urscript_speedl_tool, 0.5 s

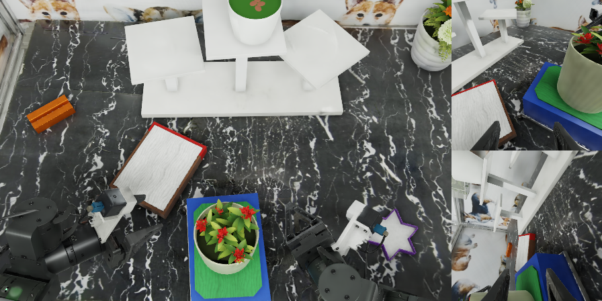R 115 696 220, -35 27 90, 42 90 -11, 40. L -140 688 219, 78 35 51, 54 1 -84, 56. Camera 836, -1 90 44, 100 1 0

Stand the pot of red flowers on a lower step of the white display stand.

speedl(in_tool([-0.034, -0.017, -0.033, 0.16, -0.09, 0.49]), a=5) # right
rq_move(142) # right
speedl(in_tool([0.024, 0.107, 0.005, -0.39, 0.08, 0.13]), a=5) # left
rq_move(99) # left
